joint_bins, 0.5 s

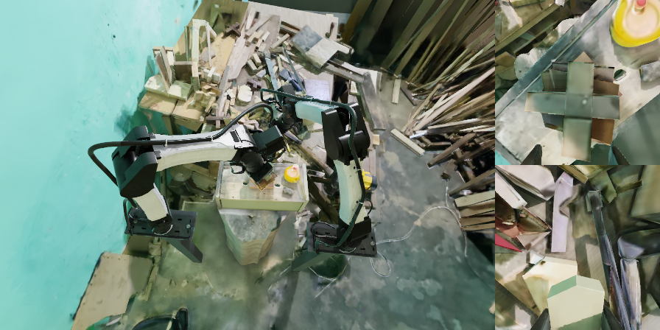R joints 26 132 92 -32 -5 -15, 441 -69 110, 24 22 -95, 67 -74 0, 37. L joints -61 94 71 -52 -4 -19, 180 0 243, 20 -19 -96, -67 -74 1, 49. Camera -199 13 1020, 45 3 -89, 9 -100 2

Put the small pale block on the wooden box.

145 105 144 92 148 133 89 150 90 113 109 132 150 254
